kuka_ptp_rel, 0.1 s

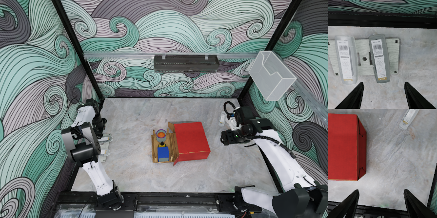R joints 7 71 68 -67 0 -1, 259 -269 201, 34 5 -94, 14 -99 0, 76. L joints 20 111 89 -63 -8 -72, 352 462 98, 2 15 -99, 100 4 2, 68. Camera -122 68 884, 65 1 -76, 1 -100 0

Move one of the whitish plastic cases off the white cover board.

R: GRIP(76.8)
L: PTP_REL {A1 0.05, A2 0.24, A3 -0.47, A4 0.68, A5 -0.02, A6 -0.14}
